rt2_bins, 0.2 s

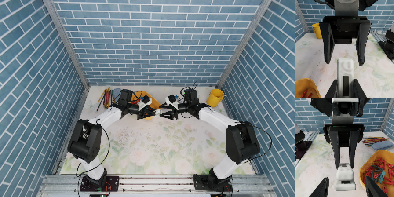R 334 -28 214, 1 96 -27, 100 -2 -2, 59. L 331 22 202, 0 -96 -27, -100 0 3, 25. Camera -132 66 881, 64 -2 -77, 0 -100 2

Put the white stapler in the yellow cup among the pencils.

0 128 128 128 128 128 128 204 128 128 128 128 128 128 255
